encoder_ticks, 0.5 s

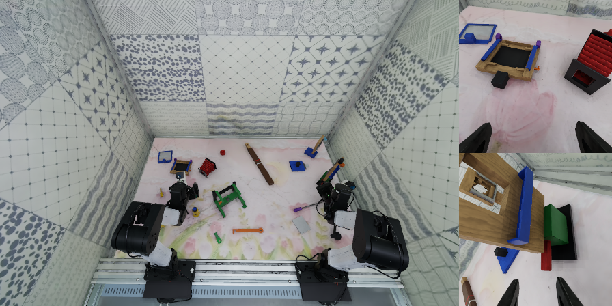R joints -18 86 21 37 -4 47, 360 -404 76, 86 -20 -48, -50 -55 -67, 37. L joints -7 90 19 42 -10 -8, 368 290 53, 86 7 -51, 11 -99 5, 87. Camera -95 65 906, 62 1 -78, 1 -100 0
1840,3025,2284,2464,2005,2587,37,1973,3073,2267,2522,1933,1961,87

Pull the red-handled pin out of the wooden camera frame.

1820,3053,2277,2478,1974,2634,36,1973,3073,2267,2522,1933,1961,87
